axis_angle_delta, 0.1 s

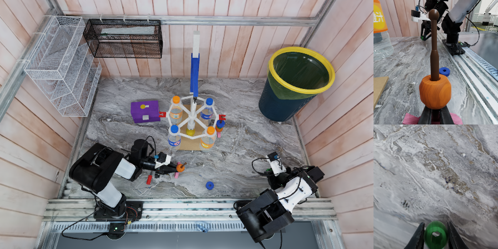R 148 -361 43, 58 19 -79, 39 -92 6, 25. L 151 55 82, -17 -98 -14, -99 17 0, 8. Camera -130 20 947, 50 -1 -86, -1 -100 1

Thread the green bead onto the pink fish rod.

right position: 0.9 3.3 1.7; rotation: 0.96 -0.03 0.26 6.1; gripper: 1.9
left position: 0.0 0.0 0.0; gripper: 0.0
